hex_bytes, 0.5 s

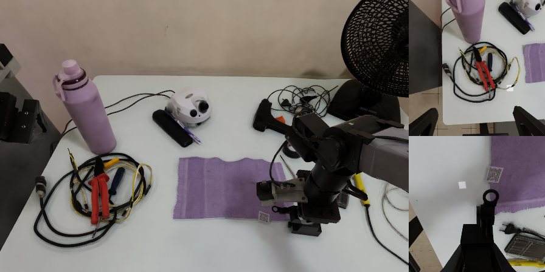R 218 524 257, 1 100 3, 12 -3 99, 31. L -319 319 308, 4 87 48, 100 -1 -5, 92. Camera 637, 0 74 68, 100 0 0

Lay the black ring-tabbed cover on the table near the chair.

AAB6668786D77C57F6FFF800800800800800800000
